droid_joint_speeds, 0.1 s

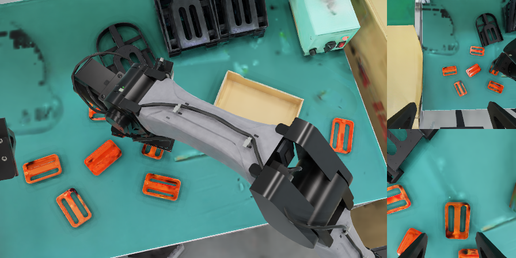R joints 44 125 104 -63 10 72, 335 59 60, 17 -5 -98, -47 -88 -4, 62. L joints 12 77 99 -84 7 12, 276 273 312, 48 -2 -88, -2 -100 1, 92. Camera 81 31 822, 30 -6 -95, -21 -98 0

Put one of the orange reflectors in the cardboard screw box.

[0.00, 0.03, 0.06, -0.06, 0.00, 0.00, 0.33, 0.00, 0.00, 0.00, 0.00, 0.00, 0.00, 0.00]
